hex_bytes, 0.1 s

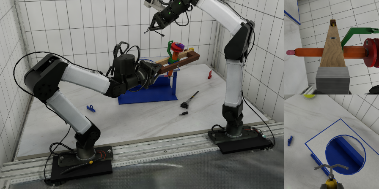R 45 289 1110, -61 64 46, 53 -9 84, 11. L 67 423 973, 72 0 70, 17 -97 -18, 24. Camera 685, 0 49 87, 100 0 0

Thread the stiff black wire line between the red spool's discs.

7DE7FC80B80E7D77FEFFF800800800800800800FFF
